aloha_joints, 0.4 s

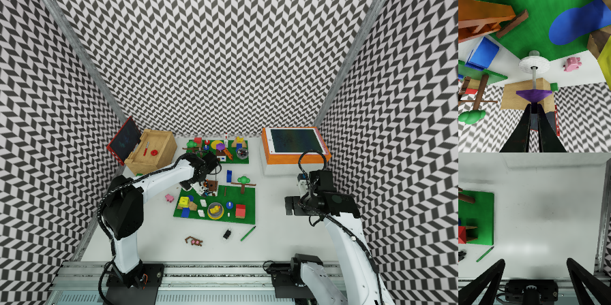R joints -7 56 52 -64 -2 -6, 208 -321 155, 35 0 -94, 0 -100 0, 90. L joints -38 115 90 -67 -40 87, 360 160 112, 37 52 -77, -81 59 1, 9. Camera -47 -54 795, 64 1 -77, 0 -100 -1
[-0.664, 2.006, 1.579, -1.165, -0.698, 1.526, 0.09, -0.121, 0.985, 0.901, -1.121, -0.039, -0.111, 0.99]

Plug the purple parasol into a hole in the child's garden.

[-0.676, 2.005, 1.739, -1.361, -0.673, 1.529, 0.00, -0.121, 0.985, 0.901, -1.121, -0.039, -0.111, 0.99]
